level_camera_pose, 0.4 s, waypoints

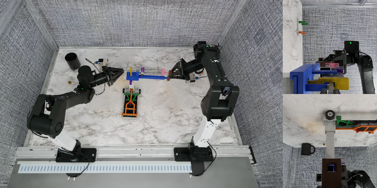R 169 718 513, -75 66 3, -4 0 -100, 20. L -91 702 524, 90 1 44, 2 -100 -1, 8. Camera 923, 2 87 48, 100 -2 0
R542680378425566503496500400020 L477675381590501544502400499008

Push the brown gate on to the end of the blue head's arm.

R542679378425566503496500400000
